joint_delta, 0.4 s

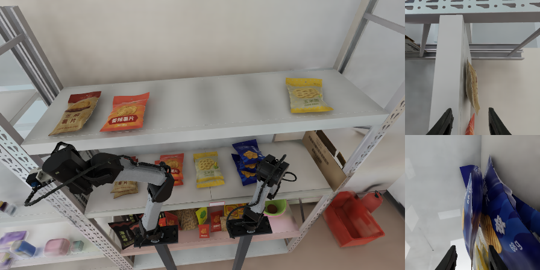R joints -44 100 14 65 -51 77, 317 -353 88, 96 15 -22, -23 2 -97, 39. L joints 115 68 112 -56 79 -80, 86 441 571, 82 57 -4, 2 4 100, 45. Camera -421 8 1068, 72 -4 -69, -9 -100 -3

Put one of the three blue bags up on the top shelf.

R568559551535572540501 L500500500500500500501
